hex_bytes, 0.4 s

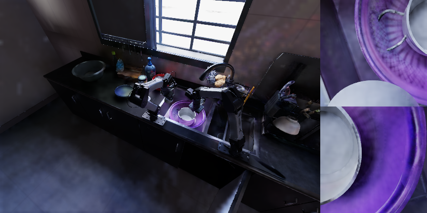R 296 836 724, 17 98 11, 70 -4 -71, 46. L 74 773 844, 30 91 28, 67 1 -75, 66. Camera 1068, 0 73 69, 100 1 0

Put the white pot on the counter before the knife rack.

7FE7F38797E37E780D8467FE7FB7FF800800800598
